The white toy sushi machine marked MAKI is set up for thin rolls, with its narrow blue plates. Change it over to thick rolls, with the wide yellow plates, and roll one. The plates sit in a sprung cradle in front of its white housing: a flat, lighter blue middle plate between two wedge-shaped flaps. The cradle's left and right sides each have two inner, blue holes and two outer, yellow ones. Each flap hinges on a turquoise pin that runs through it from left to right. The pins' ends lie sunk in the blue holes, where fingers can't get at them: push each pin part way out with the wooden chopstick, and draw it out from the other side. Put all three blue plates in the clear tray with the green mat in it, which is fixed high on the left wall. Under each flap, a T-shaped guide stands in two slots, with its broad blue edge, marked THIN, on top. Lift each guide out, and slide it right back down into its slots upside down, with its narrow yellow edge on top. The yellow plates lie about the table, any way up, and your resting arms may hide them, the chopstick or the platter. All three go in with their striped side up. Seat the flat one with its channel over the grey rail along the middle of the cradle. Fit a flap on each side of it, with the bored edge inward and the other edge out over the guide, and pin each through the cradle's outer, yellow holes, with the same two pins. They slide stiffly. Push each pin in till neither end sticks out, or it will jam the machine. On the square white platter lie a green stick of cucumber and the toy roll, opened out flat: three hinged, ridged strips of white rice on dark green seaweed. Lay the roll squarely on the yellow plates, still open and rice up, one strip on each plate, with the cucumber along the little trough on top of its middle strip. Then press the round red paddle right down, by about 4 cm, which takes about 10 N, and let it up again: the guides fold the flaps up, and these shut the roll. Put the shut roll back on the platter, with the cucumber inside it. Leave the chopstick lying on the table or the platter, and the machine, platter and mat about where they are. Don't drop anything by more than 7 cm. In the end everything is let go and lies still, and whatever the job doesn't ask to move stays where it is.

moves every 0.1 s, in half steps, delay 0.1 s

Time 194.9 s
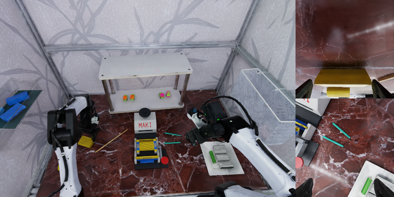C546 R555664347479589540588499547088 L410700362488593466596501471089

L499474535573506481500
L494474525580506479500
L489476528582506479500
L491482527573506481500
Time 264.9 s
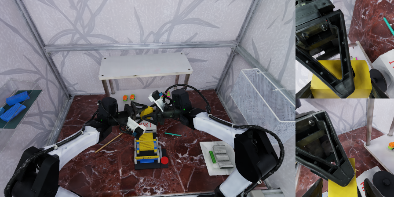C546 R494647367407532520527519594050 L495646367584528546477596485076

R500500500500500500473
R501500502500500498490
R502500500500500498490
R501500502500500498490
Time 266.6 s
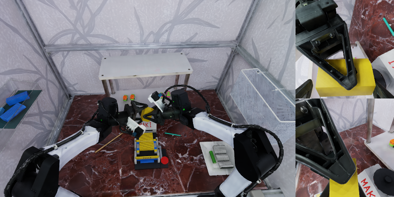C546 R494649366408535519527521594025 L495646367584528546477596484089

R500488502 L456492470496502501500
R498488500 L440486460494500499500
R498490500 L436492453490498498500
R499488498526494504490 L451508459470482496500
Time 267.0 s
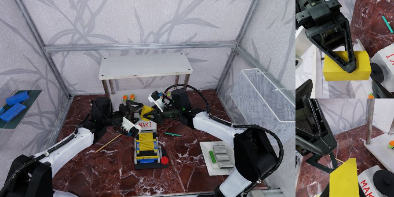C546 R494648366408534519527520594025 L489642365583527548478596485089

R499480498552490505490 L461528465452468494500
R499482489580484504490 L472538464431448489500
R503486480594480503490 L475546459417434485500
R503484472607478502490 L480544449409426483500
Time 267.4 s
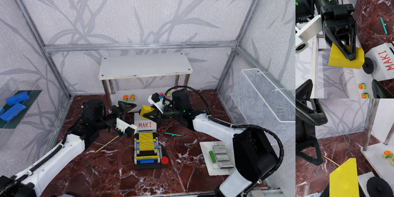C546 R494647367406528522522499597025 L483639359577532555485593467089

R502480468613476504490 L476540448407420485500
R501480463613474504490 L475524450409416483500
R500482461613472504490 L475508450416416483500
R500484459613472504490 L478502449420418484500
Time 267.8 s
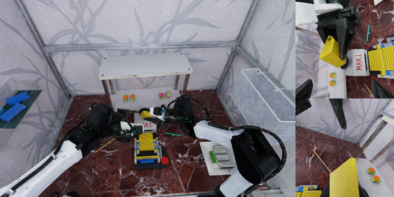C546 R494648364404518523513458590025 L484642350564549559503575434089

R503490457611472501490 L478504447421420484500
R505500458609474501490 L487504453429430486500
R504510460605474500490 L493508461435438488500
R503520464601474499490 L501518480449450491500
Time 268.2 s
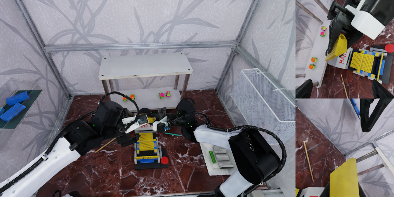C546 R494645358401505514503414551025 L486635341550565557536544418089

R503528466599476498490 L510518494461460492500
R505534470592478496490 L517534515474472496500
R507534471583480496490 L524544529486482498500
R508532477569484497490 L521550530491490502500
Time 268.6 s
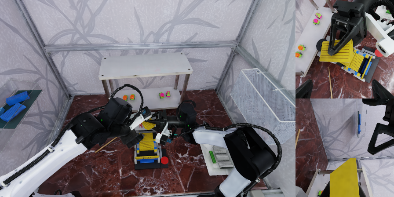C546 R494645353400500502500400504025 L489637339544573552551527419089

R507532481559488496490 L519548530495494503500
R506534485538490495490 L513538522500494502500
R505534489524494496490 L508530517
R504534493510496494490 L503522513
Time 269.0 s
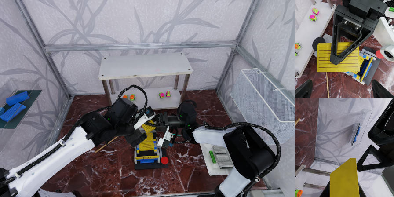C546 R494645350400499495502404472025 L491641342542575551553525419089

R503534497 L503518511
R502534499495500495490 L503520511
R504534501491502494490 L502520509
R504532501489502493490 L502518509
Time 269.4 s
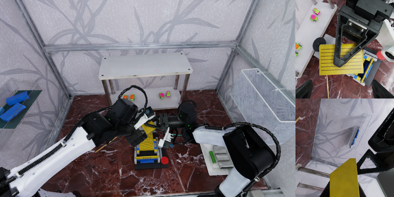C546 R494646350400500493503406466025 L491642343542575552553526419089

R504528501491502496490 L503512505
R502520500491502496490 L501506502
R500514500493502496490
R500504500
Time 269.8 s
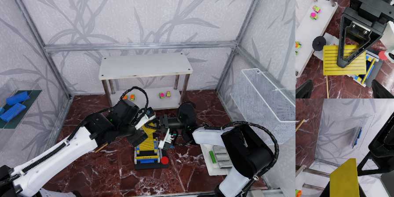C546 R495649349400501493501405469025 L491644344541575552555526420089

hold
hold
hold
hold
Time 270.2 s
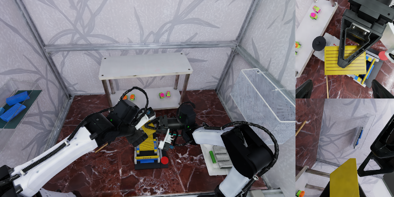C546 R495650349400502493500404471025 L491644344541575552555526420089

R500496500
R500496500
R500494500
R500494500
R500496498
R500496498
R500496500
R500496500
R500496500
R500496500
R500496500
R500496500
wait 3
L506502501499500498500
L509506504500500494500
L515512508498500491500
L516514510498498491500
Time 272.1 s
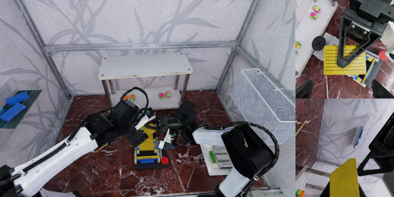C546 R495650350400502494500404471025 L491644344541575552555526420089

L520512518499498489500
L523514522500498492500
L523520524500498494500
L521522524
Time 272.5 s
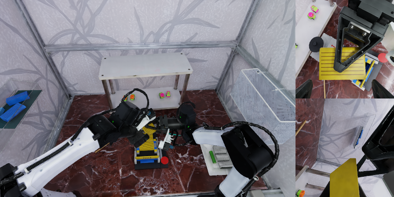C546 R495650350400502494500404471025 L493646344542575552555524420089

L519520521
L516512518
L514512518
L512514518
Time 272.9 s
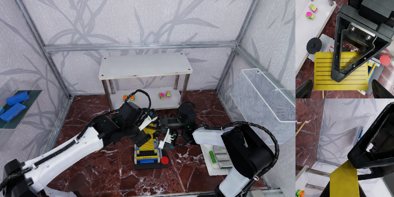C546 R495650350400502494500404471025 L495650346542575552555524420089

L512518518
L513518516
L511512515
L509506513
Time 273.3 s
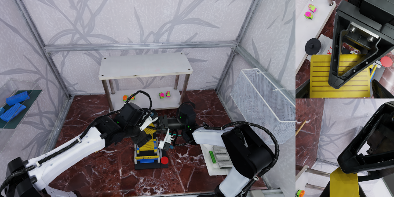C546 R495650350400502494500404471025 L496652347542574552555524420089

L508504510
L508504510
L506504510
L504504507
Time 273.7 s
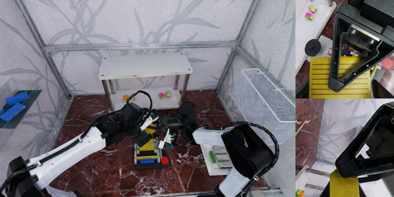C546 R495650350400502494500404471025 L496652348543574552556523420089

L503500505
L501498504
hold
L500500502500500500477
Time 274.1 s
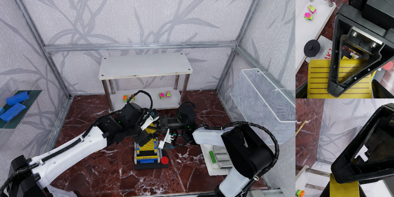C546 R495650350400502494500404471025 L497652348543574552556523420089

L500498500500500502477
L500498500500500502487
L500498500500500500491
L500498500500500500491
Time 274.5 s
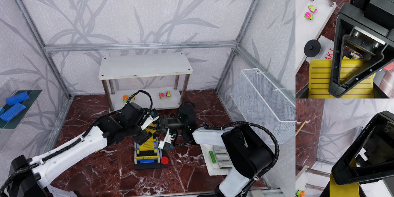C546 R495650350400502494500404471025 L497653349543574552556523420076

L500498500500500500491
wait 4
R500498500502500500516
R500498500502500500516
R500500500500500500512
R500508498 L500492500
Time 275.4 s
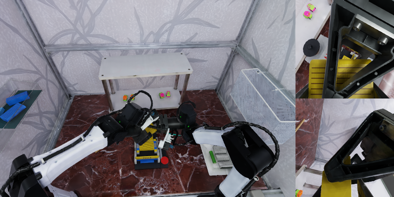C546 R495649350400502494500405470039 L497653349543575551556523420076

R500508498 L500492500
R500508498 L500492500
R502508500 L500492500
R502508499 L500492500
R526506494498496500500 L500494498
R552506490498492500500 L500492500
R573506496496496499500 L500492500
R580508495494498499500 L500492500
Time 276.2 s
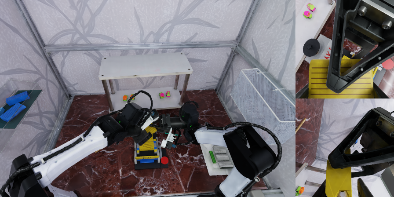C546 R500648351400501495500405470039 L497653348543575551556523420076

R565522496476502496500 L488508497496472499490
R554540499458504494500 L475522492492442498490
R550566505432512491500 L468546471487414501490
R553584509414518489500 L462570453484398506490
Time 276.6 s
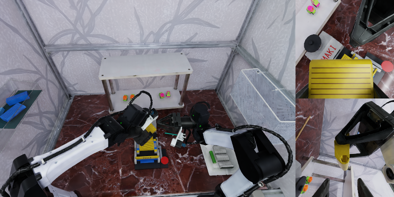C546 R511649353400502500498403477039 L496654347537575554566519428076

R561598511400524487500 L459592440479390511490
R563604514394528486500 L454608437475386516490
R565608512392530485495 L457600442479392519490
R565610510390532485495 L461584443482400520490
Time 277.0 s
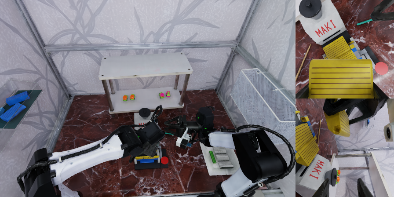C546 R520661357401509512493402518038 L497665336510583554591514462076

R566612507388532486494 L464566456491418520490
R565612504388532486500 L464558462494432523490
R564608506388532488500 L463546474496452524490
R565608504388532488500 L468538481496468526490
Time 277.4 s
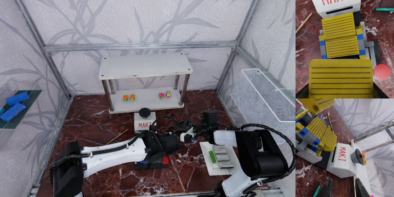C546 R531673362406524522495421561033 L500675330489588546599514496076

R564606502389532488500 L466526487498482524490
R562604499389532488500 L464518489498490524490
R559596496397530490495 L461516490500496525490
R555588495404530494495 L463514491500498525490
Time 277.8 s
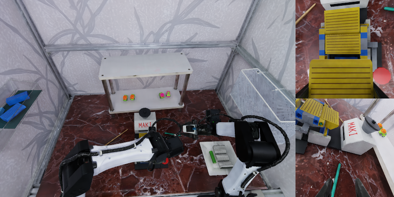C546 R542686368412541525504455589032 L500677329484589544599514507076

R544574490419524496500 L463516493500500525490
R535564490428520498500 L465516493498502524490
R524552487444514500500 L466514496498502522490
R518544488454512503500 L472510497500500516490
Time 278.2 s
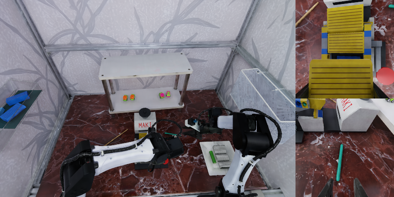C546 R550694372418552522516483597028 L499678328481588543598518507076

R509534480464508503500 L478506497501500513490
R502526478472504505500 L486504497500500508490
R498520475476502504500 L490506498
R496518476480500505500 L494506499
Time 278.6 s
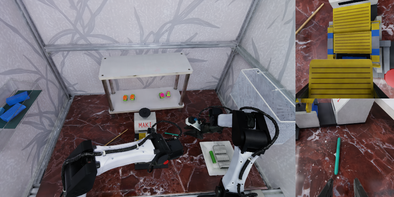C546 R553697373419555521520491598028 L496678328476587544597523507076

R496516476480500505500 L496504499
R495516478482500508500
R495514480484500506500
R495508486488500505500
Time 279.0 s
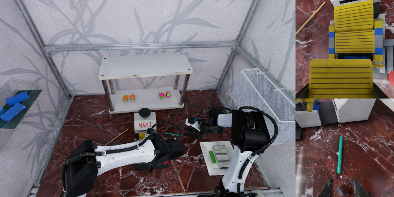C546 R553698372419556519520495598028 L496679328475586543597525507076

R496500493495500505500
R497496497
R498496500
R498496500
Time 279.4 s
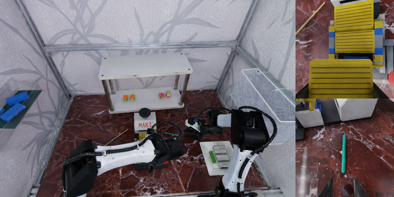C546 R552700370419556516520500598028 L496679328475586543597525507076

R498496501
hold
hold
hold
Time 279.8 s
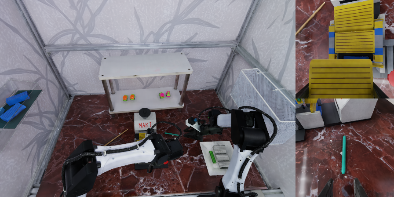C546 R552699370418555516520501598028 L496679328475586543597525507076

hold
R485504511502502500500
R472506520504506501500
R462512519504506501500
R454514509
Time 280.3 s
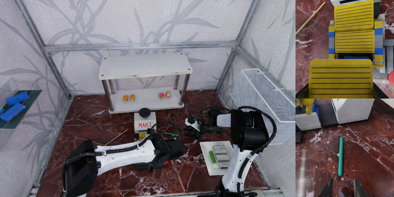C546 R552699372418554518522500598028 L496679328475586543597525507076

R466512506
R476516504502500499500
R485520502
R488522499
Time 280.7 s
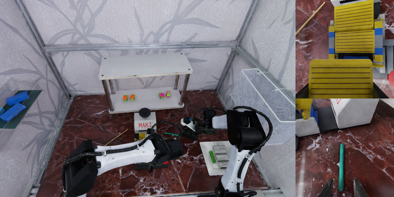C546 R545701373417553518522501598028 L496679328475586543597525507076

R489522495
R489522495
R491520496
R493524496499500496500
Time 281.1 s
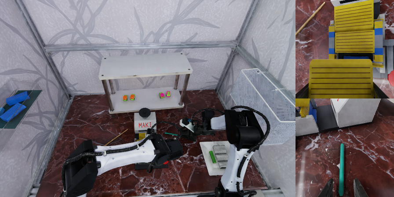C546 R544703373417553518522501598028 L496679328475586543597525507076

R497524497
R497520497
R497514497
R497510497
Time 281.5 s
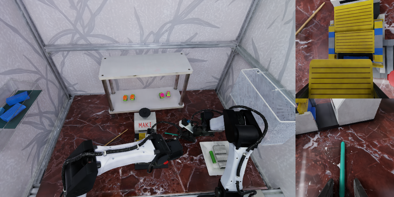C546 R544705372417553518522503597028 L496679328475586544597525507076

R497510497
R497510495
R499508498
R502506500
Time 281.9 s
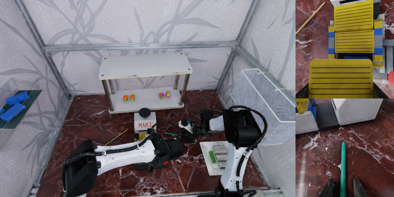C546 R543705372417553517522502598028 L496679328475586544597525507076

R502506499
R502506499
R502506499
R502506499499500496472
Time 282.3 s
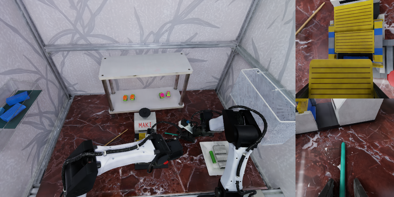C546 R543705372417552518522501598028 L496679328475586544597525507076

R502506499499500496472
R503506497499500498489
R505506497499500496494
R505506497499500496494
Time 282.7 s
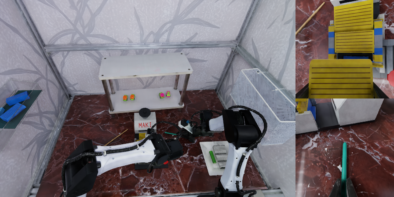C546 R543705372417553518522501598007 L496679328475587543597525507076

R505506497499500496494
R505506497
R505506497
R505506497
R505506497
R505506497
R504506499
R504504499
R504504501
R504478493495500497494
R503452486490500498494
R500430477490498498494
R492410473498494501494
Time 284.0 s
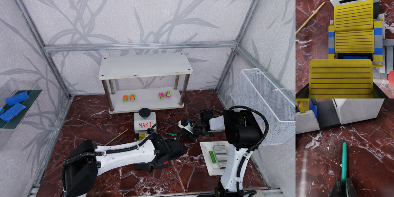C546 R544704370419556516522505597007 L496679328475587543597524507076

R478396455506484508494
R467392436514476512494
R457410411515470514494
R454432389514466516494
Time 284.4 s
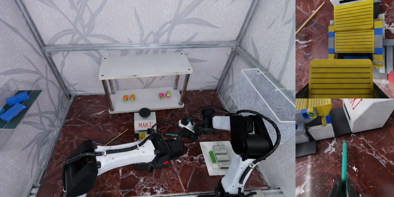C546 R542693363420559512516502599007 L496679328475587543597524507076

R458462388510468519494
R463478400507472520494
R469482426505480522494
R472478448506486524494
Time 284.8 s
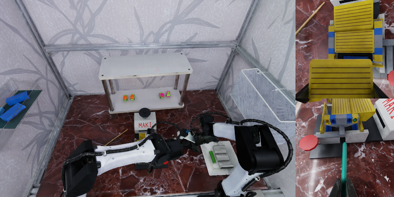C546 R538693345420560500501502600007 L496679328475587543597524507076

R475466477508492525494
R478462497509494523494
R479458509511496523494
R479458509509498521494
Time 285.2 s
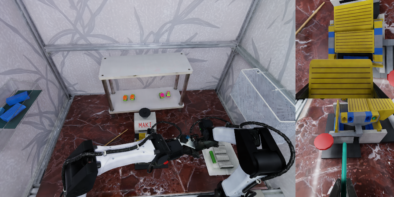C546 R537694339419559496498503600007 L496679328475587543597524507076

R479458509509498523494
R481460510509498523494
R483464508505498520494
R486472507504498516494
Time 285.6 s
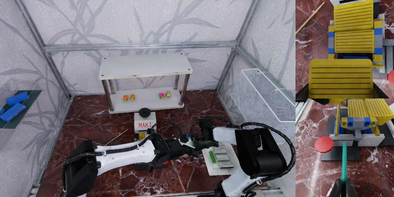C546 R536692339417556497497501600007 L496679328475587543597524507076

R490478508503500511494
R493484504502500509494
R497490503
R500496502
